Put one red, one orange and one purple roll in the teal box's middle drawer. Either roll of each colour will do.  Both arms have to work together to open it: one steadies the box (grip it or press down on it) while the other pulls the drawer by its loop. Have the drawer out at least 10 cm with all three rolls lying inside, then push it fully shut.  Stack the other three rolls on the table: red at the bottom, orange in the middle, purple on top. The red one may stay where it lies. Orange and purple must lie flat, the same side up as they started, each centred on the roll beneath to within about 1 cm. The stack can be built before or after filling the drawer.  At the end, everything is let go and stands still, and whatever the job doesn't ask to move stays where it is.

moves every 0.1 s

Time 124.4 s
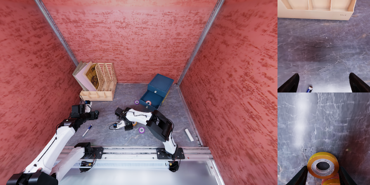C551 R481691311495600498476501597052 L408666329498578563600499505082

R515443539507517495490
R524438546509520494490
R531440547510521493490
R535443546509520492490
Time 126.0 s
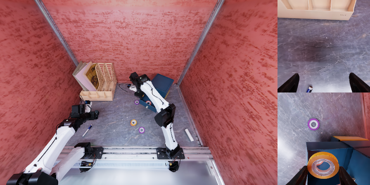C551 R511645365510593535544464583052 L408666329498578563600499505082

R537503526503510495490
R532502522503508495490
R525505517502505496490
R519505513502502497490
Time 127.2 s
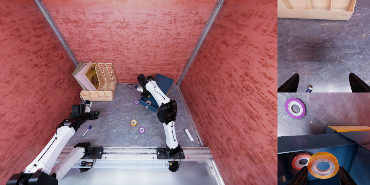C551 R526658371519594527549467581052 L408666329498578563600499505082

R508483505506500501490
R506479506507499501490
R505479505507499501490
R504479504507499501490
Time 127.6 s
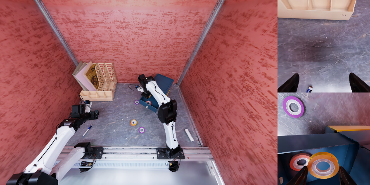C551 R527658372519594527549467581052 L408666329498578563600499505082

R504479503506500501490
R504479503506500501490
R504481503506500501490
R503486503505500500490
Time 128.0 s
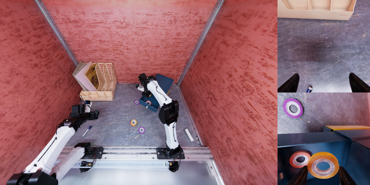C551 R527654372518593531549464580052 L408666329498578563600499505082

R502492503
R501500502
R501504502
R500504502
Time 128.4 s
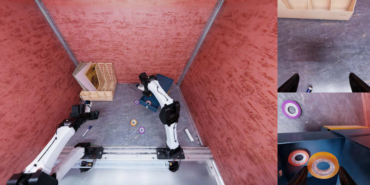C551 R528652372518593533549462579052 L408666329498578563600499505082

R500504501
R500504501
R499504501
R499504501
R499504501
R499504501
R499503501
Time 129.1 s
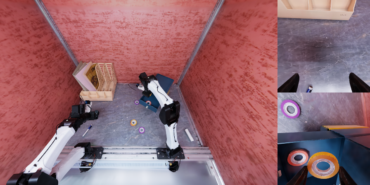C551 R528652373518593533549462579052 L408666329498578562600499505082

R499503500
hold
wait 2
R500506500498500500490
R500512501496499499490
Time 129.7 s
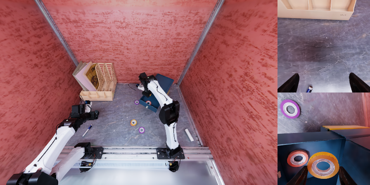C551 R528653373519593533548462579052 L408666329498578562600499505082

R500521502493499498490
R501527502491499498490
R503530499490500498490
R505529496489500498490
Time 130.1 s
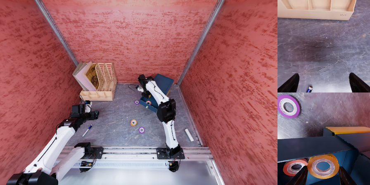C551 R528662375522594526547467582052 L408666329498578562600499505082

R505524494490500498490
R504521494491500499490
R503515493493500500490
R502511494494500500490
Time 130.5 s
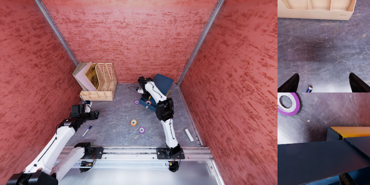C551 R528668374523595521547470583052 L408666329498578562600499505082

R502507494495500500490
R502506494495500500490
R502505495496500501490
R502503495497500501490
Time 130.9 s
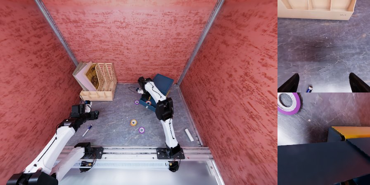C551 R529669374524595519546472584052 L408666329498578562600499505082

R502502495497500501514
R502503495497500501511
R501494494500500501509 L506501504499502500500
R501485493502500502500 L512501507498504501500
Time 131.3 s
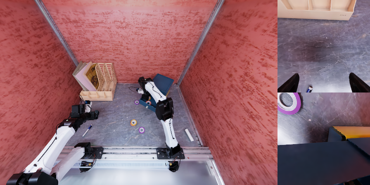C551 R529670374523596518547473584063 L408666330498578562600499504082

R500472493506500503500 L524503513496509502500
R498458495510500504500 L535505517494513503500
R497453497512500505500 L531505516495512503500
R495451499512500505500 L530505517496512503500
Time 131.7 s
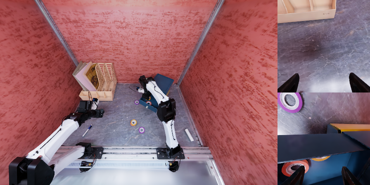C551 R529662372521595523547470583063 L419667334506582557599500490082

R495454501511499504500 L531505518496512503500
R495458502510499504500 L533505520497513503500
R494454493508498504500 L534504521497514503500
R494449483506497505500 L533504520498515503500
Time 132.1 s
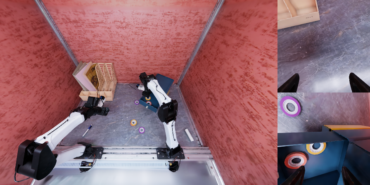C551 R529654373519594528548466581063 L429669340511585551597501476082

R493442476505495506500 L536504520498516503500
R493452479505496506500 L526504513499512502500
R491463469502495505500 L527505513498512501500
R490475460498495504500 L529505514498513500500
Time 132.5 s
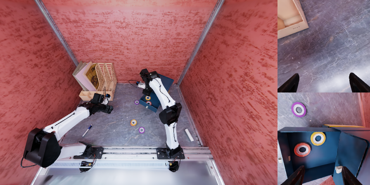C551 R527642368514594531547466582063 L437669345515586548594503465082

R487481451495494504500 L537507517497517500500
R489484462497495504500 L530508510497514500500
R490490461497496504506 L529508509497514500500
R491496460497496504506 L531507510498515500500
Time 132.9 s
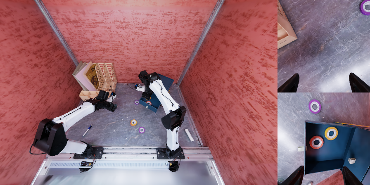C551 R525640356511596526542472586067 L445670350521587544588503453082

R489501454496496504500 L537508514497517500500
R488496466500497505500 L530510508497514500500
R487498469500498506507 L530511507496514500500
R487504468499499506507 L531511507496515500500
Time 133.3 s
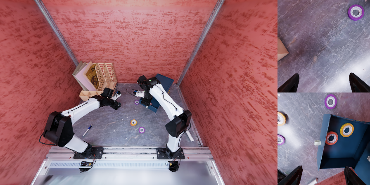C551 R523643343509598520538478590073 L454671356527587540581502442082

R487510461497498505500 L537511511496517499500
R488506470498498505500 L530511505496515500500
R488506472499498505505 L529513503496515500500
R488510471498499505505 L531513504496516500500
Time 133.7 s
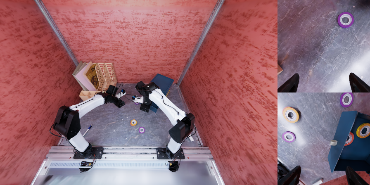C551 R520648333507599515535484592078 L463671361533587536573501431082

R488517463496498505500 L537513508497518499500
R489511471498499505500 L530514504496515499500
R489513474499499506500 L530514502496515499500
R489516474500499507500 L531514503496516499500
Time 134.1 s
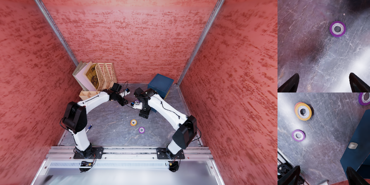C551 R518655324506599509533490594079 L472672366538587532563501422082

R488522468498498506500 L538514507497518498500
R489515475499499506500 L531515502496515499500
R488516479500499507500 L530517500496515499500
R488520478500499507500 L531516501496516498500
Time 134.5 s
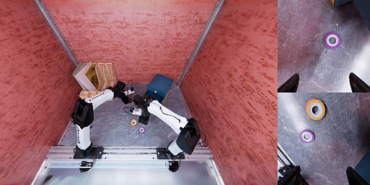C551 R517663315504600505530494595079 L481673371544586527552501414082

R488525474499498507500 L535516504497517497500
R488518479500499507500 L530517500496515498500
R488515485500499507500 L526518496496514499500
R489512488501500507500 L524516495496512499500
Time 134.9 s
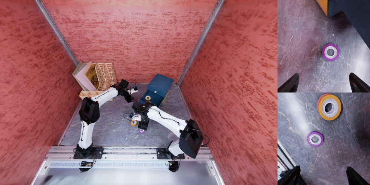C551 R515671308501600502527498596079 L489673375549584523541501409082

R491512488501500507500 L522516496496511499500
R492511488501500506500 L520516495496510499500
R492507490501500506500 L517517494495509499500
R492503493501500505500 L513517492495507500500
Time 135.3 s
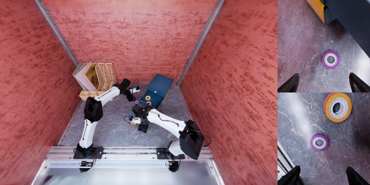C551 R514675305499600501526500597079 L494674377552583521534502406082

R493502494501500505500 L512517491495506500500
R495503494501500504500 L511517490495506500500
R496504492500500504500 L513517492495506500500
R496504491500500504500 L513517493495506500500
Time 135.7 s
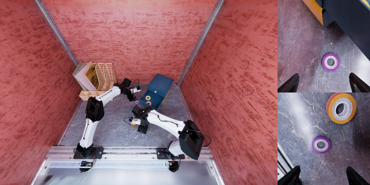C551 R514677304498600500525500597080 L496674378553583520532502405082

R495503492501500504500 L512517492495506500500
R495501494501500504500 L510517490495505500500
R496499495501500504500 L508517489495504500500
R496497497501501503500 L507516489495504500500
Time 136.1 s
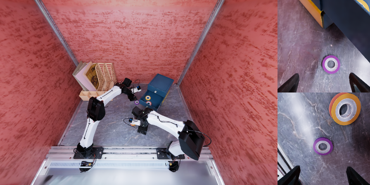C551 R513679303497600500525501597080 L497674378554582519530502405082

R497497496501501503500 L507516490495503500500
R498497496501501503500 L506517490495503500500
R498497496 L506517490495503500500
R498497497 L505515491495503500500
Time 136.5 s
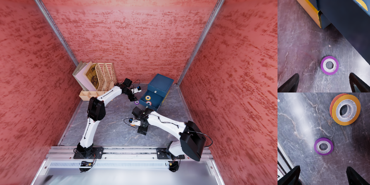C551 R513678303496600501525500597080 L498675377554582516528501404082

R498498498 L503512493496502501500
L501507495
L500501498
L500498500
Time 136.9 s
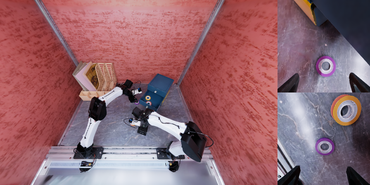C551 R513678302495600501526501597080 L499679375554583513527497404082

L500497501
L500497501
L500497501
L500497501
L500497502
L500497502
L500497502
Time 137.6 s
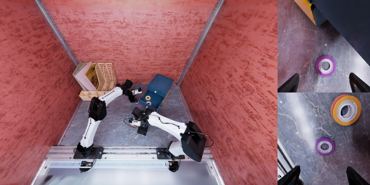C551 R513678302495600501526501597080 L499678376554583513527498404082

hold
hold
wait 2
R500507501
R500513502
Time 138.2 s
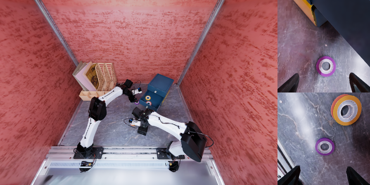C551 R513679302495600501526501597080 L499678376554583513527498404082

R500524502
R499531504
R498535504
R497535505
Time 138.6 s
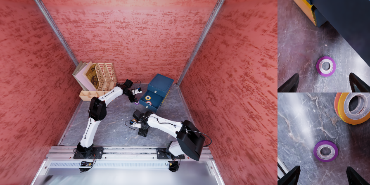C551 R514687301496600500526501597080 L499678376554583513527498404082

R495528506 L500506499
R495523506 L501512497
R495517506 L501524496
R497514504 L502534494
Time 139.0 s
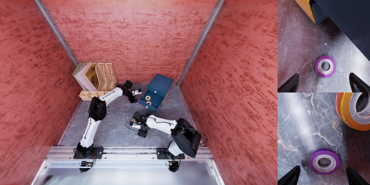C551 R513693302495600501526500597080 L498682375553584512527497404082

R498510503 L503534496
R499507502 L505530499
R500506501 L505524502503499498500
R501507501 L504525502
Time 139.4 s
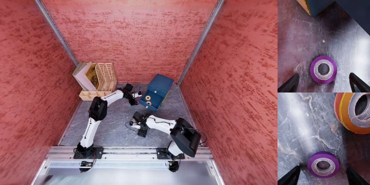C551 R513694302494600502526500597080 L499689374554583513526498403082

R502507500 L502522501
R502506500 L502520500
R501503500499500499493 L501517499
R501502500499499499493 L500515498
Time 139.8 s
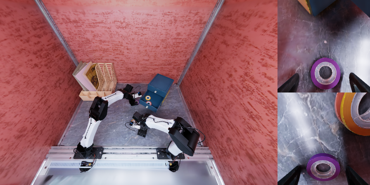C551 R513695303494600502526500597075 L499691375555582514526499403082

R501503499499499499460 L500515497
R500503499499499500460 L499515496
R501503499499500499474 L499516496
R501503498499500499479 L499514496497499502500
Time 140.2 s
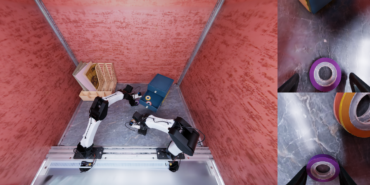C551 R512695303494600502525500597052 L499694374555583514526499403082

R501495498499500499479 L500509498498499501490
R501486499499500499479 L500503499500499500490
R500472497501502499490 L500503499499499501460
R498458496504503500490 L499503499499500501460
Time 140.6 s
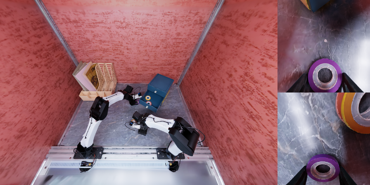C551 R513693302496600500526501597052 L500695375555582514527499404055

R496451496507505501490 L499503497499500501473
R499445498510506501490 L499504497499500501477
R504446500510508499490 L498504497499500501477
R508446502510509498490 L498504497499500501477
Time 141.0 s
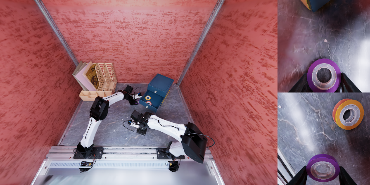C551 R511679301493600507529495596052 L500695375555582514527499404053

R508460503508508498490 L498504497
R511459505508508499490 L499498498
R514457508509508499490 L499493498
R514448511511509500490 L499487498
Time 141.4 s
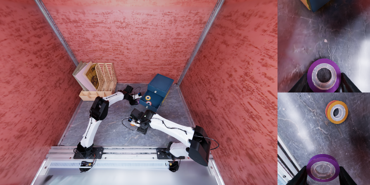C551 R512669301496599512534490594052 L500695375555582514527499404053

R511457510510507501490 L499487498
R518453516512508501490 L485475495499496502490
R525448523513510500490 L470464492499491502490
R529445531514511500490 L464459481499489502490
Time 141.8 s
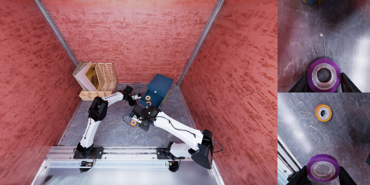C551 R516657306496598520541483590052 L496694370551585512529495405053

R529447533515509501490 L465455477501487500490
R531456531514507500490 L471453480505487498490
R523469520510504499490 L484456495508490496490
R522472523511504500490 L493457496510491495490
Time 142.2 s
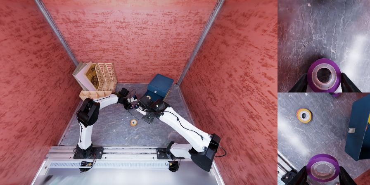C551 R522647315497596529549477584052 L486690359546588512539492408053

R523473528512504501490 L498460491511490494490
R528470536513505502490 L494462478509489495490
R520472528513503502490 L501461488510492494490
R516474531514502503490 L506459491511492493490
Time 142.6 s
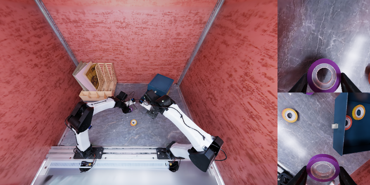C551 R530644323499594533554473580052 L483687348543589516546493412053

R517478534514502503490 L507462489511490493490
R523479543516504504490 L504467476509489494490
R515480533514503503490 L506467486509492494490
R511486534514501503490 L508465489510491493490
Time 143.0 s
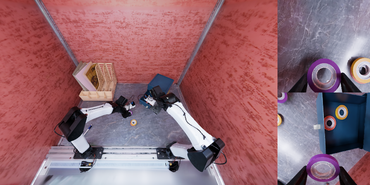C551 R536642332499591541558467574052 L483685337541589520552495414053

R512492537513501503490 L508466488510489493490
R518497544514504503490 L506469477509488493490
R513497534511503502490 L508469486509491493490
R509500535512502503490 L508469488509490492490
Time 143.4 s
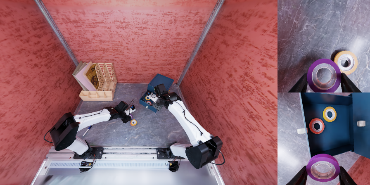C551 R542644341500588547562463570052 L484683327540589524557496418053

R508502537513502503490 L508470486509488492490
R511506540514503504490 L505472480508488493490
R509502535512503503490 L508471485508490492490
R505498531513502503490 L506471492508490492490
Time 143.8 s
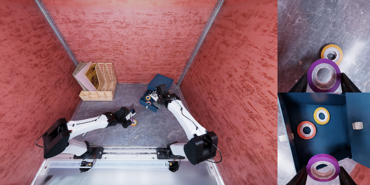C551 R545650349499586551565462566052 L484681317539588528562498421053

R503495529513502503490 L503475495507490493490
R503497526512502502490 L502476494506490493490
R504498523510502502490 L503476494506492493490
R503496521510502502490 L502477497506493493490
